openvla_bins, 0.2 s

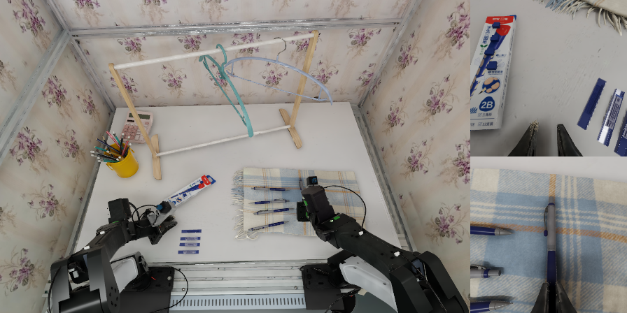R 252 166 938, 0 -13 99, 100 -5 -1, 8. L -218 226 921, 67 -2 74, 55 69 -47, 21. Camera 923, -2 -54 -84

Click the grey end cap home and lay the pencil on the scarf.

128 128 127 128 127 128 0 128 128 128 128 128 128 61
